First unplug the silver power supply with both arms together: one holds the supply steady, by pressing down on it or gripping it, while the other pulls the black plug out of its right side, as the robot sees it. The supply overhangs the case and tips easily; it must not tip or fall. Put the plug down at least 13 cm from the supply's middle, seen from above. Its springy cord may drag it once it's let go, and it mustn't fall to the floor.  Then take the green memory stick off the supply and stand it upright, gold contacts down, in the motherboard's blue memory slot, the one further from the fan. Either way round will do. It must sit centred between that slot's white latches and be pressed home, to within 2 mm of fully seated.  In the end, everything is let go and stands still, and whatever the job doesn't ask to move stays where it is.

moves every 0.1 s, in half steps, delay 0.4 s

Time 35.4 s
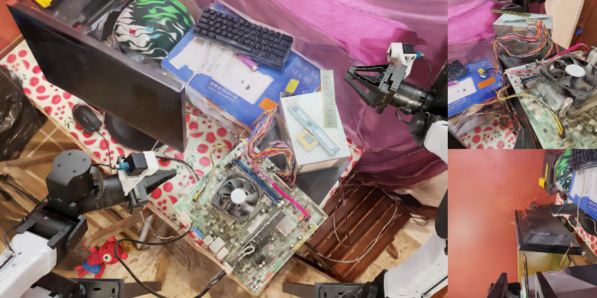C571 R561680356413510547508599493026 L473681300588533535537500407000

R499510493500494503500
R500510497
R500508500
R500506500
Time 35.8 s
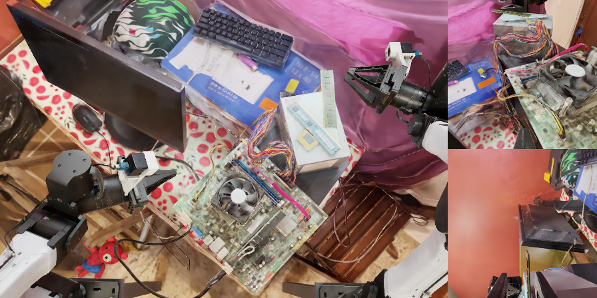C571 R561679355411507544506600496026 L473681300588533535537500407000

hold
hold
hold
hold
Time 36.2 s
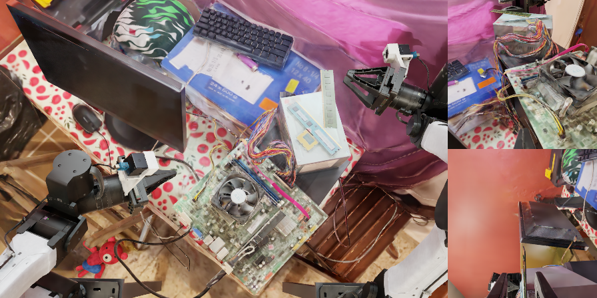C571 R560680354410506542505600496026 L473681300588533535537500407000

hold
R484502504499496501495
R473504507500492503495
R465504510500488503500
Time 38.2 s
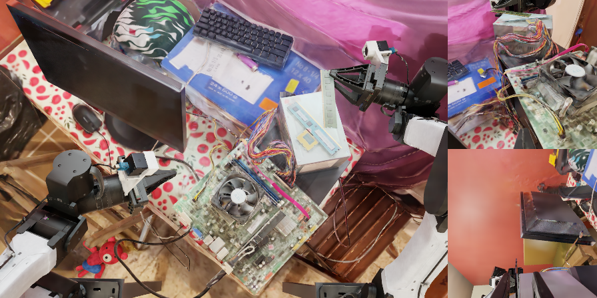C571 R552683356406503534502600495022 L473681300588533535537500407000

R500492503
R499494501
R500494500
R500494500
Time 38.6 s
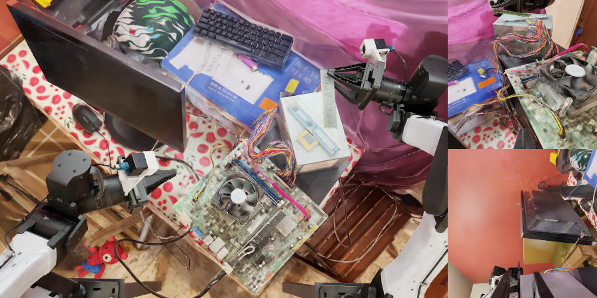C571 R551682356406503533502600495022 L473681300588533535537500407000

R500496500
R500496500
R501496501
R500496500
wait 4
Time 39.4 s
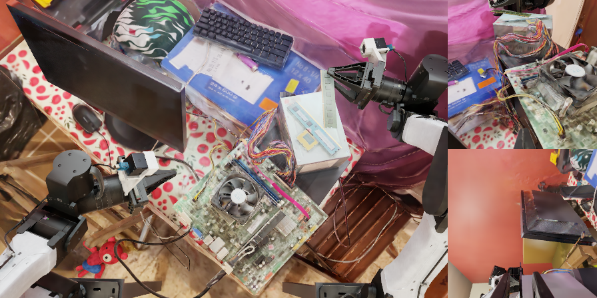C571 R551682356405503532502600496022 L473681300588533535537500407000

hold
R500502500500500500478
R500502500500500500478
R500502500500500500493
hold
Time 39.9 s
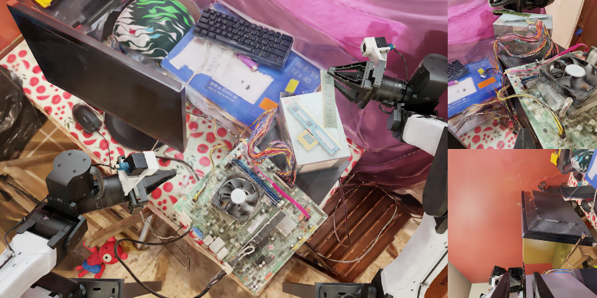C571 R551681356406503533502600497022 L473681300588533535537500407000

hold
hold
R493474496500502497498
R484448493
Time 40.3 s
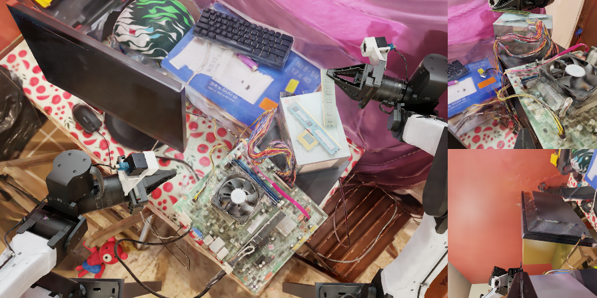C571 R551681357406503533502600497002 L473681300588533535537500407000

R459430493502512484498
R438430497502520473498
R427458491499522462498
R428488490496522453498
R441518485492518446498
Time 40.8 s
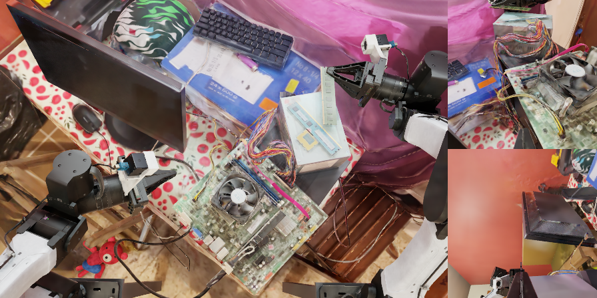C571 R549676356406504534504600498002 L473681300588533535537500407000

R448532478492514443498
R455536469493506442498
R458534460496500442498
R464532457499494442498
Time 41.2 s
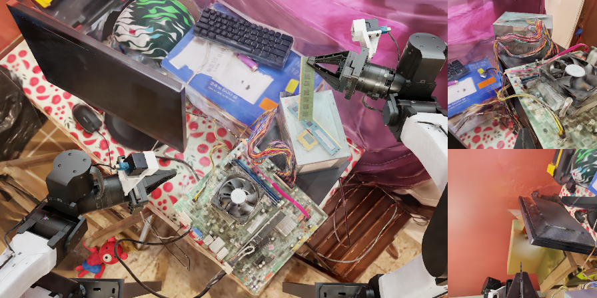C571 R536664353410517541521598504002 L473681300588533535537500407000

R468530453500490441498
R471530450502486442498
R474530447502484445498
R479528445503480446498
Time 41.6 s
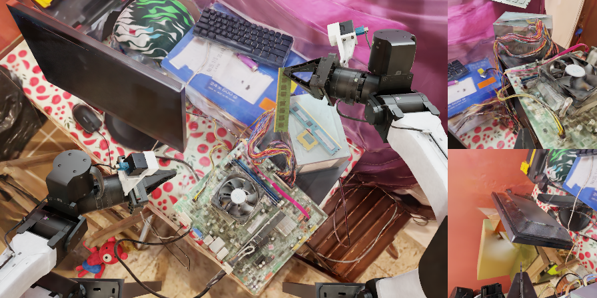C571 R527666349417538542543590503002 L473681300588533535537500407000

R483526446503480446498
R485522448505476448498
R488520448506474449498
R491520448506472452498
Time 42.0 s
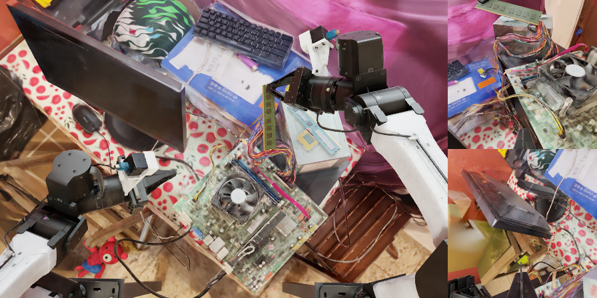C571 R518670341428560536567573511002 L473681300588533535537500407000

R492524449505472451498
R493524450505470451498
R493526453505470453498
R496532456503468452498
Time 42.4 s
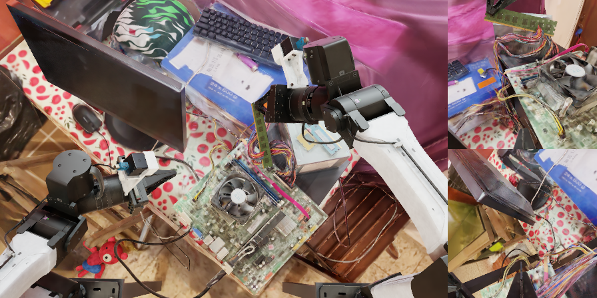C571 R513672334439573530579557522002 L473681300588533535537500407000

R499540456500468452498
R497540458500468452498
R497538458502466453498
R497536460502466453498
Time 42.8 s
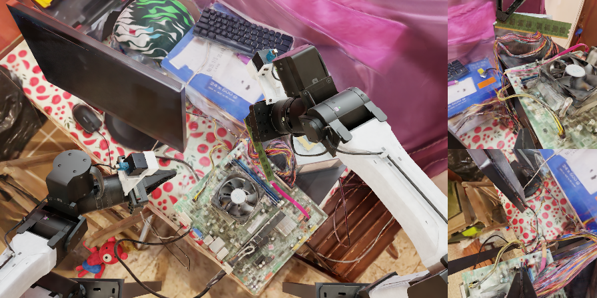C571 R508673325452584526584536541002 L473681300588533535537500407000

R499536462502464453498
R503548472502472459498
R510558479499480467498
R514562486497486475498
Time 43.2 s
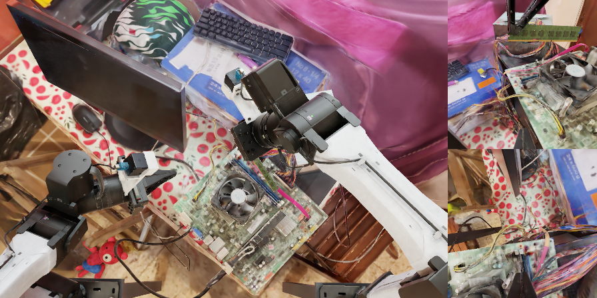C571 R505676318465591522580517557002 L473681300588533535537500407000

R517564492494492480498
R513560496494496486498
R507552499496498490498
R504546499494500491498
